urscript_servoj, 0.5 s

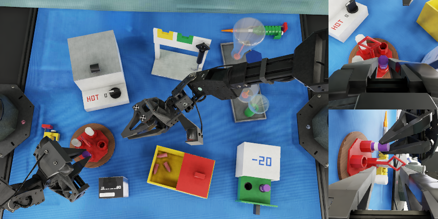R joints -10 30 20 -67 -49 -41, -46 86 104, -57 77 -30, -4 33 94, 26. L joints -51 4 51 59 58 -139, -91 202 63, 51 -53 -67, -72 -69 1, 16. Camera -180 4 819, 27 0 -96, 3 -100 1
servoj([-0.1759, 0.5169, 0.3408, -1.1744, -0.8597, -0.7141]) # right
rq_move(157) # right
servoj([-0.8955, 0.0770, 0.8930, 1.0284, 1.0197, -2.4258]) # left
rq_move(196) # left

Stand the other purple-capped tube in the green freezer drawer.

rq_move(159) # right
servoj([-0.8780, -0.0215, 0.9003, 0.9908, 1.0194, -2.3514]) # left
rq_move(255) # left
